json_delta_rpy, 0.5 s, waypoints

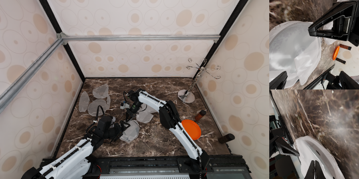R 273 109 35, -58 51 -63, 43 -47 -77, 0. L 193 118 72, 36 -69 -63, 32 -54 78, 96. Camera -58 62 795, 64 -1 -77, -1 -100 1

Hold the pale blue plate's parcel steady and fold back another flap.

{"right": {"position": {"x": 8.0, "y": -2.8, "z": -11.9}, "rotation": {"roll": -0.6, "pitch": -3.4, "yaw": 0.7}}, "left": {"position": {"x": 6.0, "y": -2.2, "z": -3.2}, "rotation": {"roll": -1.1, "pitch": -2.0, "yaw": 0.0}}}
